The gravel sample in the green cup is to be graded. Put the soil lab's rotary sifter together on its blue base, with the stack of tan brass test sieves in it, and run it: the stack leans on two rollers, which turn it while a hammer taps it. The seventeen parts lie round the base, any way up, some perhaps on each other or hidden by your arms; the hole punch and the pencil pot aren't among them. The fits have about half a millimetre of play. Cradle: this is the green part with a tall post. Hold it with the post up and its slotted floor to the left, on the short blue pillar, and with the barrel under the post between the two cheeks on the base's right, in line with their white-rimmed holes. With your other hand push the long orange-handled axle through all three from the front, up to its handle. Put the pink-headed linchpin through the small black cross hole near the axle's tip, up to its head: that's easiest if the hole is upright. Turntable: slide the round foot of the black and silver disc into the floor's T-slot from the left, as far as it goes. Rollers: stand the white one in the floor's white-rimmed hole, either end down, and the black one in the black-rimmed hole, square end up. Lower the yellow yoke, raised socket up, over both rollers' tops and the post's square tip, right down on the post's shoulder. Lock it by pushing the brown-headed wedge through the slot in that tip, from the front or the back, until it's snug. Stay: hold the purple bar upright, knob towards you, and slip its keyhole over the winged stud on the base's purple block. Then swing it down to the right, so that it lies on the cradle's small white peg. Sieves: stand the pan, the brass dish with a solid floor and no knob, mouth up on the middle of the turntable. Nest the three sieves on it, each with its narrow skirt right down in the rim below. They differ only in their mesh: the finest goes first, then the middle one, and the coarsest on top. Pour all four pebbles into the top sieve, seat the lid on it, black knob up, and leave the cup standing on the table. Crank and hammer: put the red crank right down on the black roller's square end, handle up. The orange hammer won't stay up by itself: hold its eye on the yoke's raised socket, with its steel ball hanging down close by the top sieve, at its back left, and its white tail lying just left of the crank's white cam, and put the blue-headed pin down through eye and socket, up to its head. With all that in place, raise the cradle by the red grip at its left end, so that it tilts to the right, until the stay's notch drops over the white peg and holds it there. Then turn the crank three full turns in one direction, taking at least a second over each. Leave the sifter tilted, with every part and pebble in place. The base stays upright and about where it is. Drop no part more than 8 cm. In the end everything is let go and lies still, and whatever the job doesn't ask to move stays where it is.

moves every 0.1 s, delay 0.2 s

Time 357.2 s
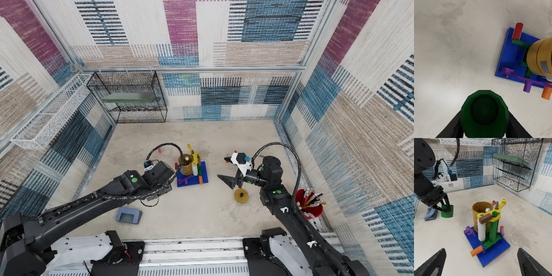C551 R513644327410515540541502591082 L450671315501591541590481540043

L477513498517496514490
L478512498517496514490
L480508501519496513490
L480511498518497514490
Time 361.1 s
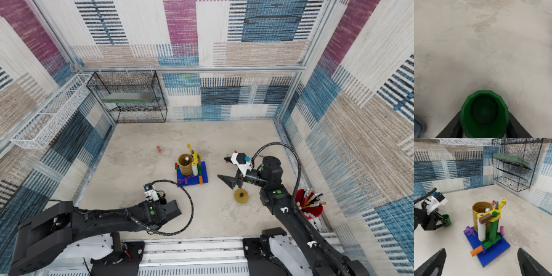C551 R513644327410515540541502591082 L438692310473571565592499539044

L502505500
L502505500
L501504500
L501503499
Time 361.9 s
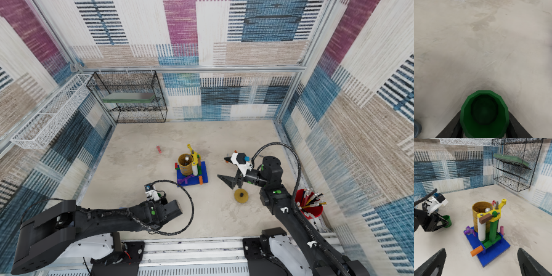C551 R513644327410515540541502591082 L439693310473571565592499539044

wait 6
L500501499499501500523
L500501499499501500523
L500501499499501500521
L499498501
L498497502
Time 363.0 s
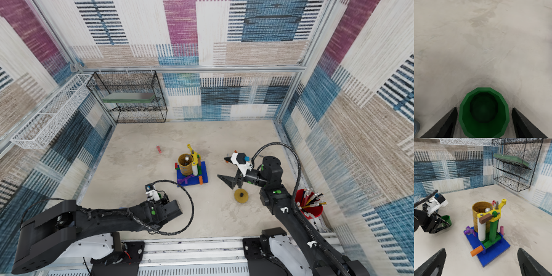C551 R513644327410515540541502591082 L439694309474573563592499539065

L498496502
L498496502
L499496503
L499496503
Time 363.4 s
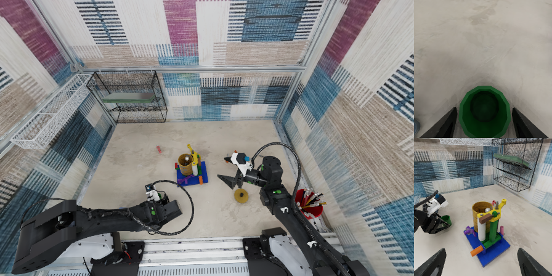C551 R513644327410515540541502591082 L439694309474573563592499538065

L499496502
L500497502
L500498501
hold
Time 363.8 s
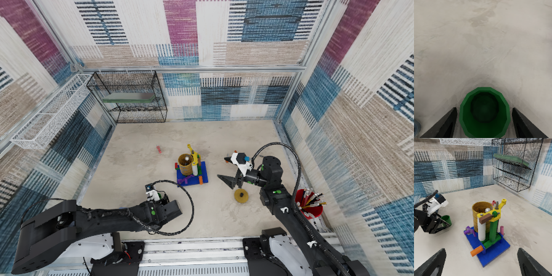C551 R513644327410515540541502591082 L439694309474572564592499538065

hold
hold
R507507494497498495460 L499491491499498501500
R515515488495496491460 L499483481499497502500
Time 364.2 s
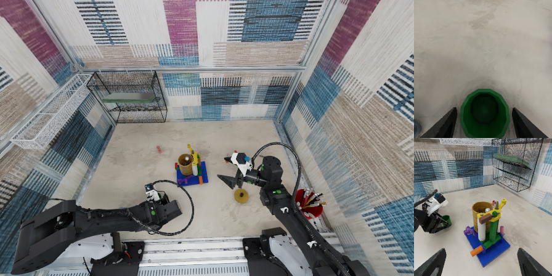C551 R513644327410515540541502591082 L439694310474572565592499538065

R521516485494496487472 L506475477499498500500
R521512483495495487493 L512471479500498498500
R518514482494494485500 L506479486
R517519481493493483500 L499489491500497500500
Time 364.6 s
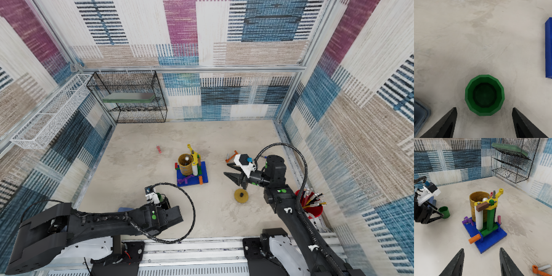C551 R520647327413526541543500590037 L442688304475572565593499536065

R516524481491492481500 L494496495499497502500
R518528482490493479500 L496497497
R520534482489494478500 L498498498
R521537482489494476500 L500498499
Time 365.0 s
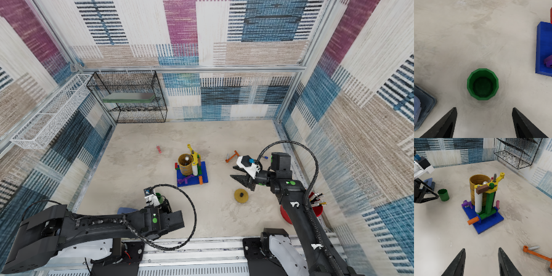C551 R526652324417542536539497592037 L442686302474572565592499538065

R522537483489494476500 L501498499
R523537484490494475500 L502498500
R524537484490494476500 L502499500
R524537485490494477500
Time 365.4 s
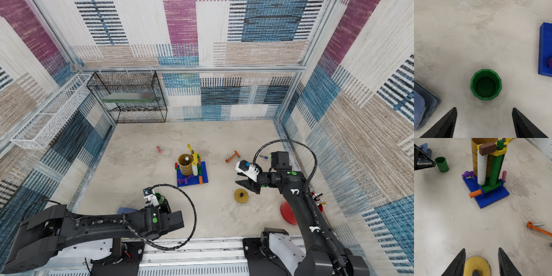C551 R532663321428563528534497594037 L441685302473572564592500539065

R524536485491495480500
R522534486491496483500
R519530485492497486500
R514526485492497490500
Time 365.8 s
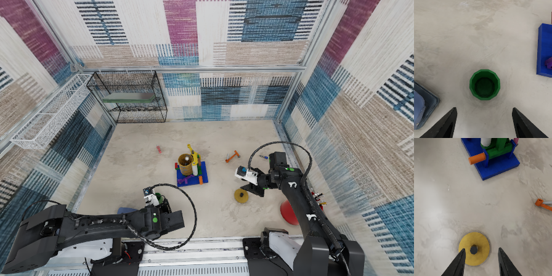C551 R539673320442578523530494595037 L442685302473572564592499539065

R511522486493498493500
R510518488494498495500
R508516488494498496500
R507514489494498497500
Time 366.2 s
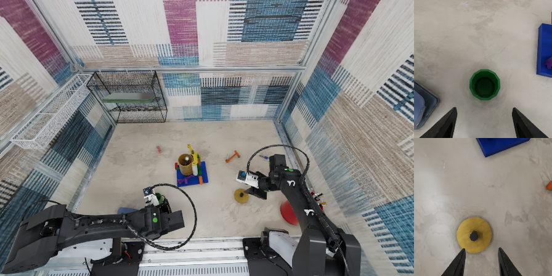C551 R543679317449584519528495596037 L442685302473572564592499539065

R505513489494498498500
R504512489495499499500
R504512489495499499500
R504511489495499499500
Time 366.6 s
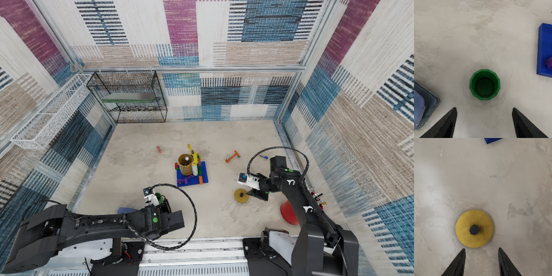C551 R546682317452586518528495596037 L442685302473572564592500539065

R502508490495499500500
R500506491495499500500
R499505491495499501500
R498505491495499501500
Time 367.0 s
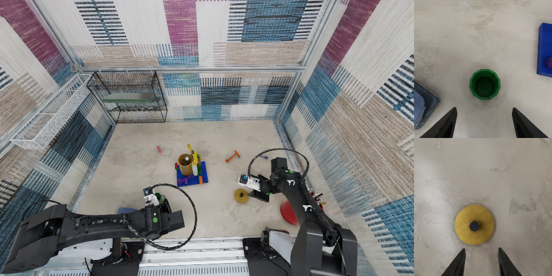C551 R547684316453587518528495596037 L442685302473572564592500539065

R498505490494499501500
R498505490494499501500
R498504490495499501500
R498502492496499501500
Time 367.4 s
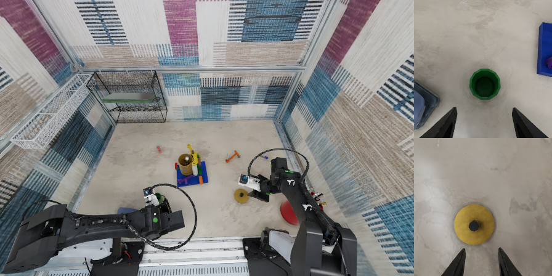C551 R547684316453587517528496596037 L442685302473572564592500539065

R498501494497499501500
R499500496
hold
hold
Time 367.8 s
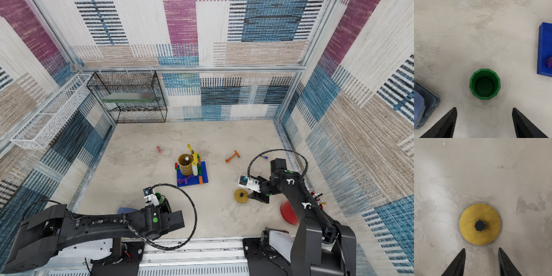C551 R547685314453587514527499596037 L442685302473572564592500539065

hold
hold
hold
R500499502
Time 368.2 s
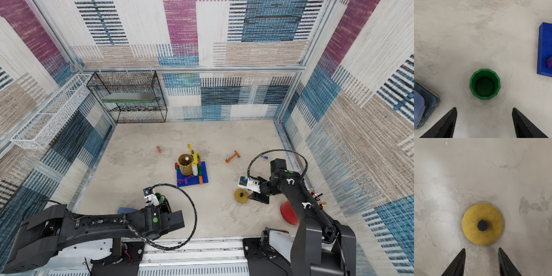C551 R547685314453587513527500596037 L442685302473572564592499539065

R500499502
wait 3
R495507504
R491513505
R489518507502500500500
R489518506
R492512508
R494510508
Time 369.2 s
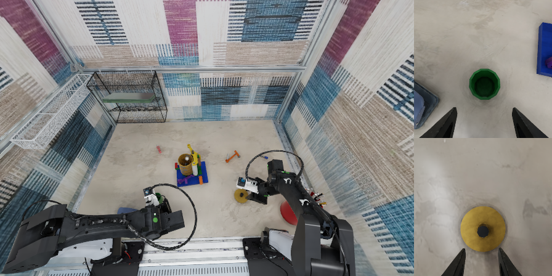C551 R545689314452587512525501597037 L442685302473572564592499539065

R495509507
R495509505
R495509503
R495510502500500500500
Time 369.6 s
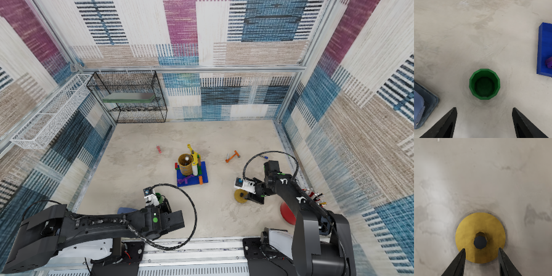C551 R543692315452587513526499597037 L442685302473572564592499539065

R495511500
R496509500
R496505501
R497502502
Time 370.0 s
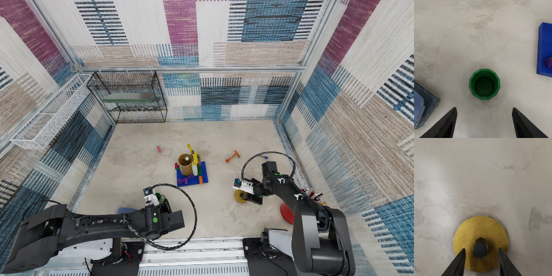C551 R542694315452587512525500597037 L442685302473572564592499539065

R498502502
R498502501
R498502500
R499502500
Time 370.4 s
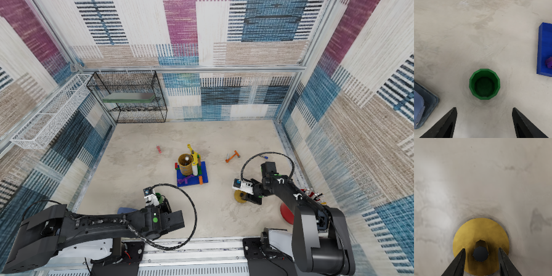C551 R541694315452587513525500597037 L442685302473572564592499539065

hold
hold
hold
R500501499500500499463
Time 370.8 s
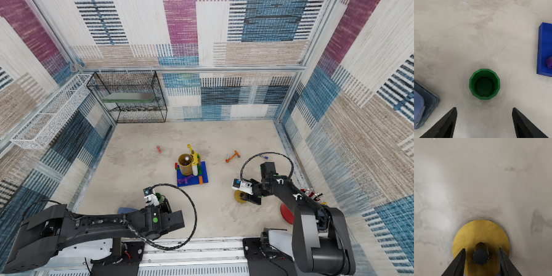C551 R541695316452586513526500597037 L442685302473572564592499539065

R500501499500500499463
R501501500500500499485
R501500500500500499485
R501500500500500499485
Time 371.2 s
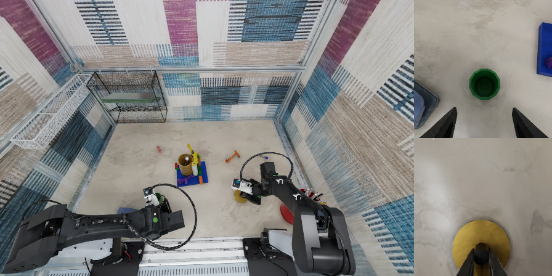C551 R541695316452586513526500597016 L442685302473572564592499539065

R501500500
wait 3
R501483496497502500490 L500484502502507502500
R500466493494504500490 L501468504504513504500
R490446499495505500490 L505451507507520503500
R479431509499506502490 L507441509510524502500
R468428513500507503490 L506443510512526504500
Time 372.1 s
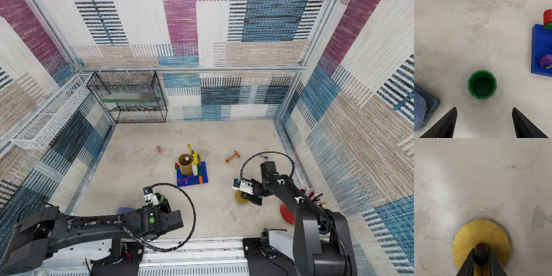C551 R541691314454588512528502596016 L443681302478572566594498533065

R466431512498510504490 L506447510513526505500
R468442510497511504490 L506458509512524506500
R472451511497511504490 L508466508511521505500
R474458511497511503490 L509471508510519504500
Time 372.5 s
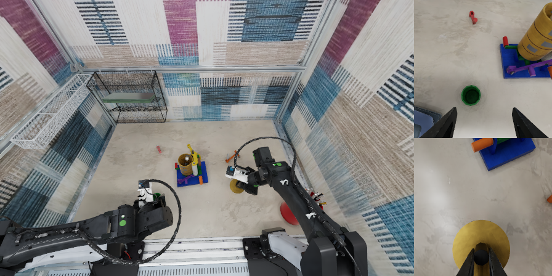C551 R530668320454588516531499595016 L445663305500564576600493506065

R480468510498509503490 L508478507508514503500
R477469513499508503490 L507480507508514501500
R475468515500508504490 L509482506507515500500
R468464519502508504490 L510481505507516499500
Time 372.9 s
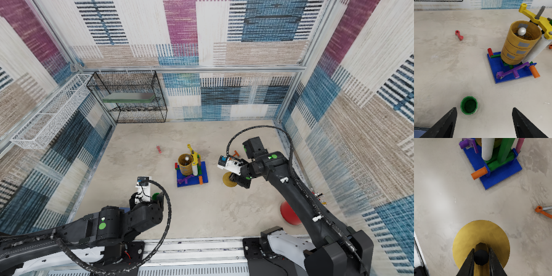C551 R524659322455588517537501593016 L447656306510559580599496491065

R473467518503507505490 L510487504506514499500
R471470519503508505490 L511489503506515500500
R468473520502508505490 L511489503506516499500
R461471523503508505490 L512486503507518498500
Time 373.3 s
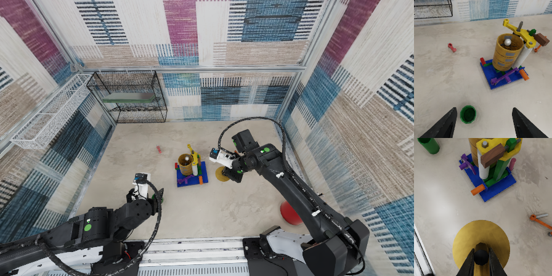C551 R515651325456588520542501591016 L448650307522554582597496477065

R467473521504507505490 L512487502506516497500
R466476522504508506490 L514485502507517498500
R463478523504508506490 L515483501507518497500
R455479526505508506490 L516482502508519497500
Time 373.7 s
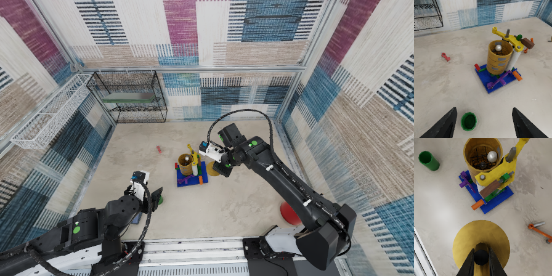C551 R505647329457588521547501588016 L448645308533549581593497464065

R462480524505507507490 L515484500507517497500
R462482525506507507490 L513482502507515496500
R460483527506507508490 L510479504508513496500
R451483529506507508490 L506473507509512495500
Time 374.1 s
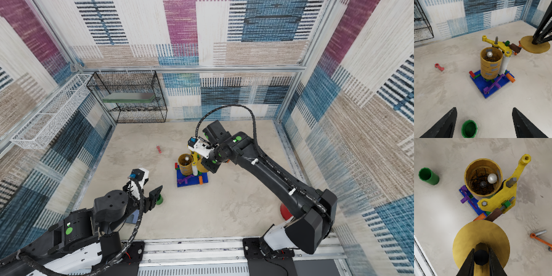C551 R496646332459588523550501586016 L449642309541546578589499454065

R458484525506506508490 L508473505509511494500
R459486526506506508490 L510475502508509494500
R461487525506506509490 L512477499508508494500
R459487527507506509490 L510478500507506494500
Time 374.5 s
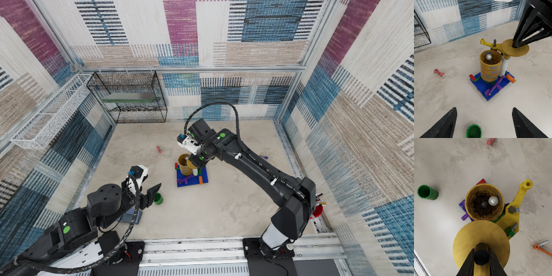C551 R485647337460588525554501584016 L448641311545545577586501449065

R461487525507505509490 L508478501507504493500
R469485521506504508490 L507479501506503493500
R480488518506503508490 L505481502506502494500
R487491516506503508490 L503486502504501495500
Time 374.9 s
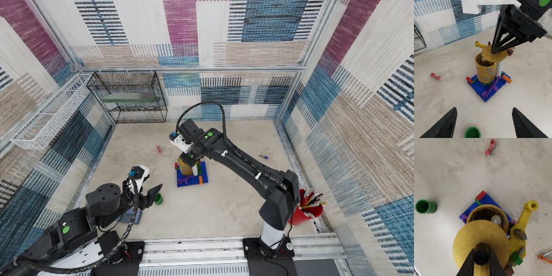C551 R476649341460588527558501581016 L450639310549543575583501445065

R491494514505502507490 L501493501502500497500
R493497512505501507490 L500497501
R494496512505501507490
R494494513505501507490
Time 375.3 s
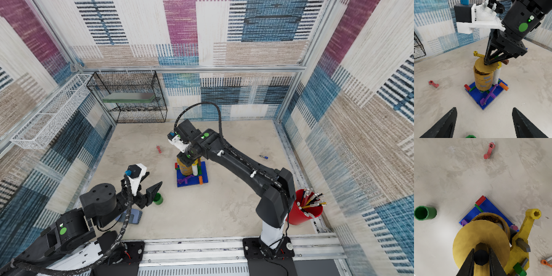C551 R474652342460587528560501580016 L451635311553537576582500443065

R494490513506501507490
R494488513506501508490 L500502500
R494487512506501507490
R494484512506500507490 L500502500
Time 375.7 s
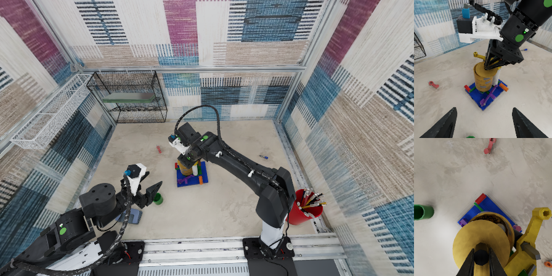C551 R474655342461588528560501580016 L451635311553537577582500443065

R495484510505500507490
R495484510505500507490
R495484510505500507490 L500502500
R496484510505501506490
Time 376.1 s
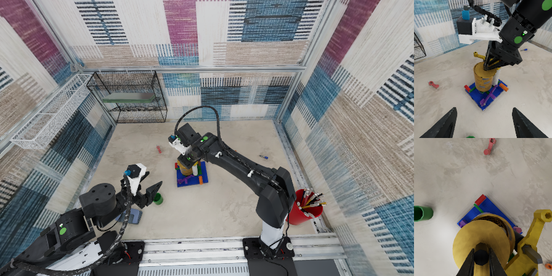C551 R474655342460587529560501580016 L451635311553537577582500443065

R497485509505501506490
R497486507504500505490
R497488504503500504490
R498492501
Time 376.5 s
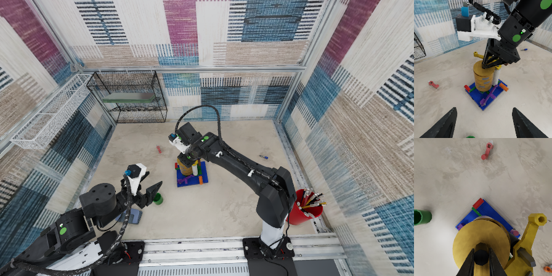C551 R473654344458585531560500580016 L451635311553537577582500443065

R498496500
R498498499
R499499499
hold
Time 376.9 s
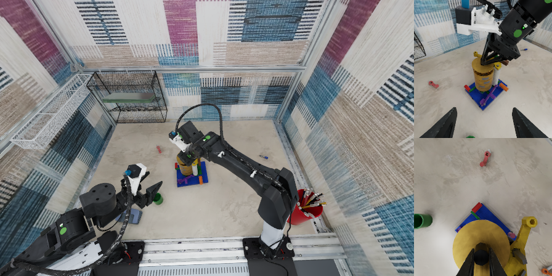C551 R473652345456584533561500579016 L451635311553537576583499444065

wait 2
R500502500500500499490
R501505500499500498490
R501505500
R502508501499500497490
R502511501499500496490
R502511501499500496490
R502510501499500497490
R502510501499500497490
R502510501499500497490
R502511501499500496490
R502511501499500496490
R502510501499500497490
R502510501498500497490
R501510500498500497490
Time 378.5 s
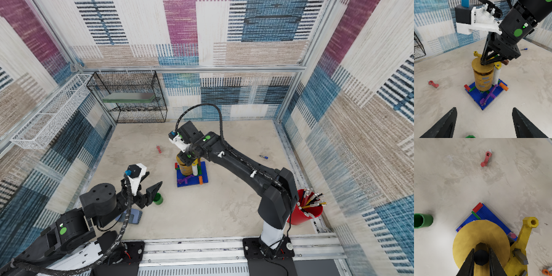C551 R473652345456583533560500580016 L451635311553537576583499444065

R501509500498500497490
R501505500
hold
R500497500
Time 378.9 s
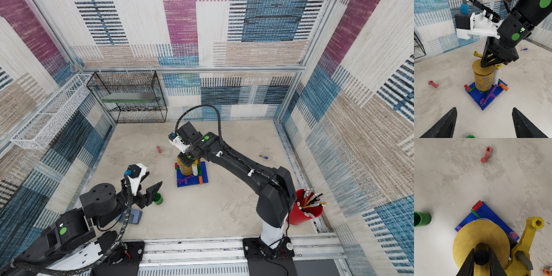C551 R473655345458585531560500580016 L451635311553537576583499444065

R500496501
R499496501
R499496501
R500497501
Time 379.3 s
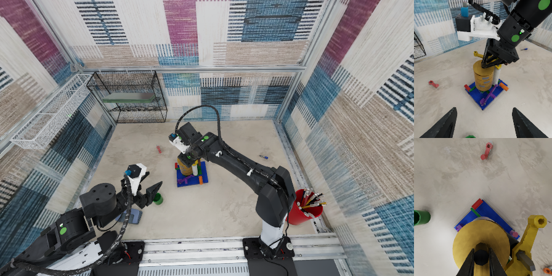C551 R473655345459586531560500580016 L451635311552537576583499444065

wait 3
R501502500
R501505501500500499490
R501508501499500498490
R502511501
R501511501
R501510500
R501510500
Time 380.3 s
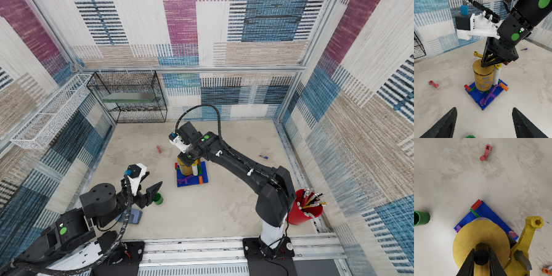C551 R473655345459585531560500580016 L451635311552537576583499444065

R500510499
R500510499
R500510499
R500509499
R500507499
R500504500
hold
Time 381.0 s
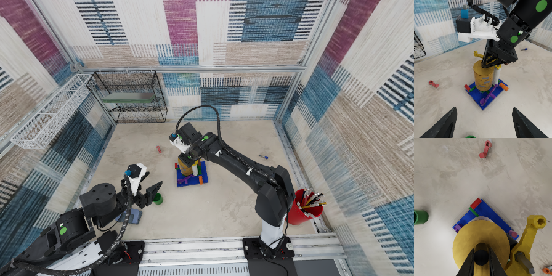C551 R474657345459586530560500580016 L451635311552537576583499444065

hold
hold
R500501500500500499514
R500501500500500499511
R500501500500500499509
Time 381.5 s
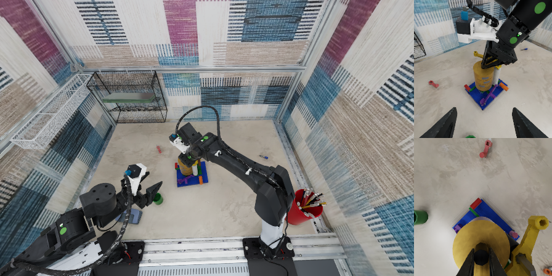C551 R474657345459586530560500580016 L451635311552537576583499444065

R501502499
R501502498
R501502498
R501502498
R501502498
R501501499
R501501499
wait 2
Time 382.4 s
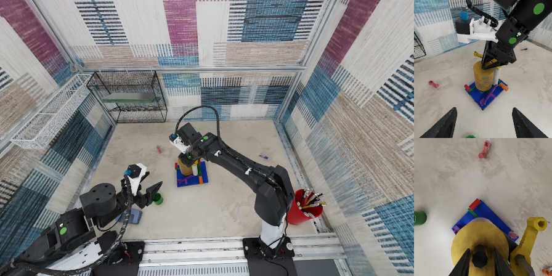C551 R474657346460586531560499580026 L451635311552537576583499444065

hold
hold
hold
hold
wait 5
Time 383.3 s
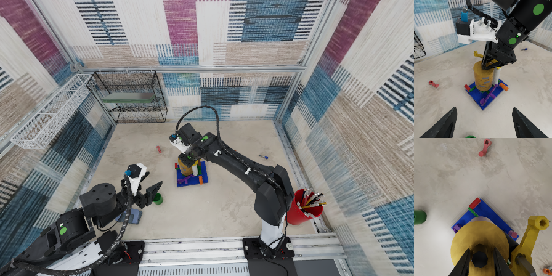C551 R474658346460587530560500580026 L451635311552537576583499444065

hold
hold
hold
R505491496 L496505514502494499474
R510484492499500499500 L492510527504488498474
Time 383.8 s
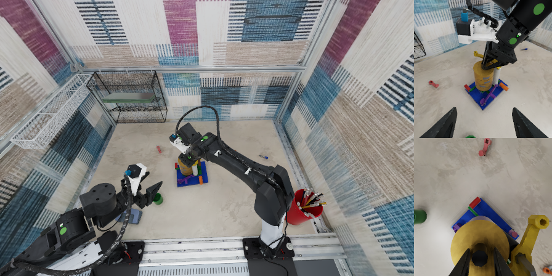C551 R474658345460587530560500580026 L451635311552537576583499444065

R512481490 L492511531504487497486
R513473489 L491511535505486497500
R512465490502500503500 L489506537506484495500
R510461492504500504500 L489505535507484495500
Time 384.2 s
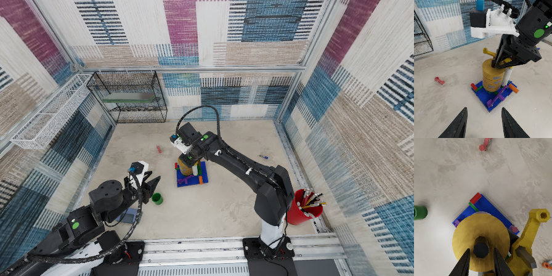C551 R476657343463589527560500580026 L449641319543538582588500453040

R508466495504500504500 L488506536507484495500
R505475497504500504500 L487506538507483495500
R504484499503500503500 L486504536507484495500
R504488499502500502500 L486505536507483496500
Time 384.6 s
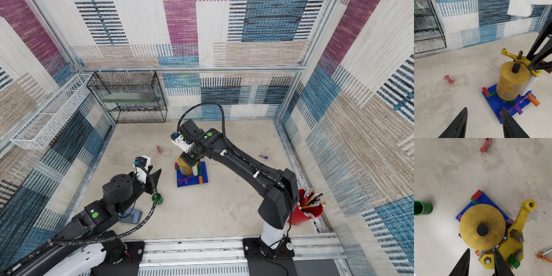C551 R478651342462588528560500580026 L446647328532537587594500466040

R503488499502500502500 L486507536507483496500
R503488499503500503500 L486503534507483496500
R502487500503500503500 L485508534507483496500
R501490500502500503500 L485510534507483496500
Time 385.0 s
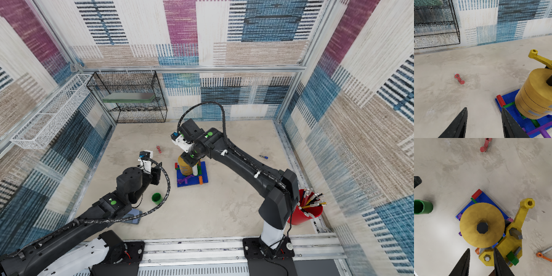C551 R478650342462588528560500580026 L442655341516538591598501483040

R500497501 L485510532507484496500
R498503501 L486512531506484497500
R498505501 L486511532507484497500
R497505500 L487511531507485497500
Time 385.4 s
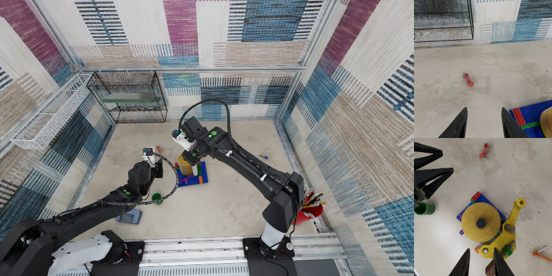C551 R479646341460586531560499580026 L438663349504538593600502495040

R498505500 L488510532508485497500
R498505500 L490509532508485496500
R499504500 L491508530508487497500
R499503500 L491512529507487497500
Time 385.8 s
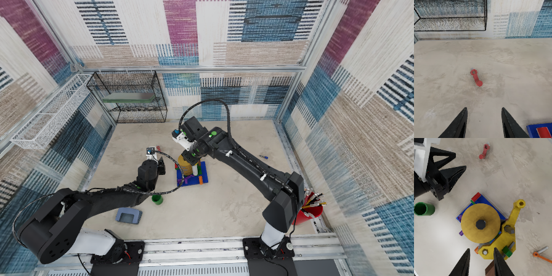C551 R479646342460586531560499580026 L434675358489539592599503510040

R499503500 L490514528506488498500
R499503500 L492511524506490498500
R500503500 L492508521506491498500
R500503500 L493505519506492498500
